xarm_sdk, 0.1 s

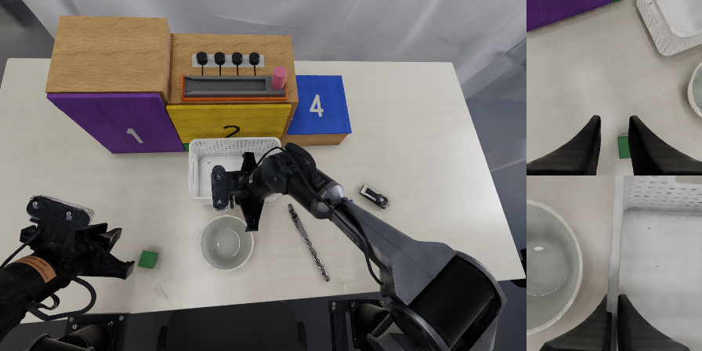R 284 -9 99, 0 34 -94, 100 1 0, 2. L 207 216 210, 46 -19 -87, -37 -93 0, 19. Camera 150 -6 707, 29 -10 -95, -5 -99 9
right.set_servo_cartesian([283.9, -9.0, 99.2, 179.9, -20.2, 90.8])
right.set_gripper_position(18)
left.set_servo_cartesian([206.9, 215.8, 210.0, -180.0, -29.9, -21.8])
left.set_gripper_position(158)

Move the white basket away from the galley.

right.set_servo_cartesian([279.5, -17.1, 106.7, 179.3, -20.6, 90.7])
right.set_gripper_position(0)
left.set_gripper_position(164)
